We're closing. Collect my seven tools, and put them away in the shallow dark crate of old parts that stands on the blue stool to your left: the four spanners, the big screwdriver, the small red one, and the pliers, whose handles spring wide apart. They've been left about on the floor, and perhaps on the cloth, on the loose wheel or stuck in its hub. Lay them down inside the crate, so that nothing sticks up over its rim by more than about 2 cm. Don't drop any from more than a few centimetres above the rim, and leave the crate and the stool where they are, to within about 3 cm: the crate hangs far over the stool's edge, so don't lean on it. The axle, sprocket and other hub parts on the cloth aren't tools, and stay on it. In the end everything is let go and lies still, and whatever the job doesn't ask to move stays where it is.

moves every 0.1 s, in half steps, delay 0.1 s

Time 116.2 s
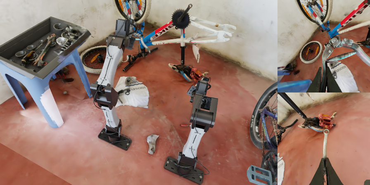C546 R593720463515551585585537463007 L482638486504546589594528481012

R460398504528494499495 L432374439538482498490
R463400504528494499495 L437384443537482499490
R458394505531492500495 L429374434538480498490
R464396503531494500495 L435378432537482499490
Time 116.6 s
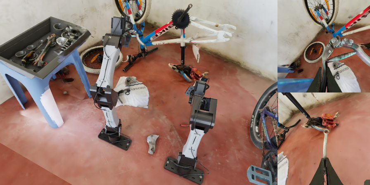C546 R590718462514549586585538465007 L478634484501543590595529485012

R455396499529492501495 L424370427539478499490
R463400501527494502495 L441386435538484500490
R458398500529492501495 L436384431538482500490
R462400500529494501495 L441392431536484501490
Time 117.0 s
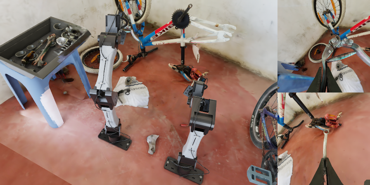C546 R586716462512546588586540467007 L470626481495538592595529493012

R454398498530492503495 L431380425540480501490
R451396497533492503495 L427380420542478503490
R460400499530492503495 L444392424537482503490
R466406498527494502495 L458402427533484503490
